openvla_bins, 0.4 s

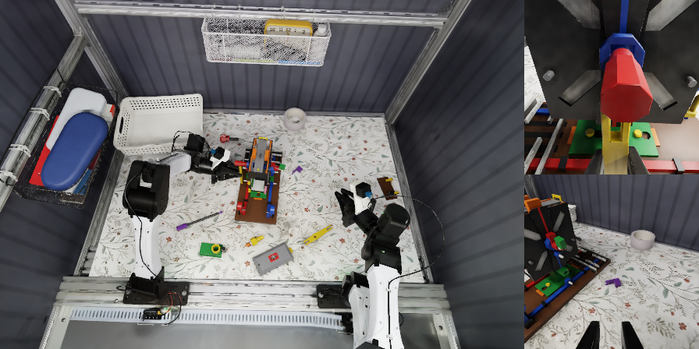R 241 59 864, -47 -63 62, 88 -40 25, 19. L -86 -8 1024, 98 19 8, -12 85 -51, 19. Camera 981, 2 -48 -88

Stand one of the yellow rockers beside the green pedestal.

128 128 128 128 128 128 48 129 128 127 130 128 129 33
